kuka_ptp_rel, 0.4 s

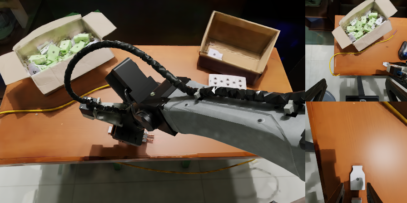R joints 45 101 57 -22 -15 -29, 242 75 39, 10 48 -87, 98 -21 0, 36. L joints 14 78 99 -85 7 11, 274 277 303, 45 0 -89, 2 -100 1, 93. Camera 54 5 553, 45 -3 -89, -3 -100 2

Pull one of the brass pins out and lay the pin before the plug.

R: PTP_REL {A1 -3.76, A2 -6.96, A3 -7.27, A4 -0.64, A5 -1.52, A6 -3.57}
R: GRIP(35.2)
